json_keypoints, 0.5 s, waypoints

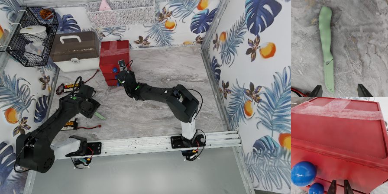R 410 52 180, 91 26 -33, 28 -96 2, 10. L 217 239 73, 26 -4 -96, 77 -60 23, 49. Camera -147 -48 909, 45 -3 -89, -7 -100 -1
{"right": {"points": [300.6, 20.5, 219.2, 405.3, 66.4, 179.7, 413.9, 37.1, 180.2]}, "left": {"points": [185.8, 244.0, 188.9, 243.5, 218.4, 81.2, 190.4, 260.0, 65.1]}}

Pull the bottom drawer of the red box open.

{"right": {"points": [248.7, 37.0, 133.2, 350.9, 103.2, 100.0, 370.0, 27.7, 99.9]}, "left": {"points": [181.4, 246.5, 182.1, 237.9, 224.8, 72.8, 183.2, 265.4, 58.6]}}
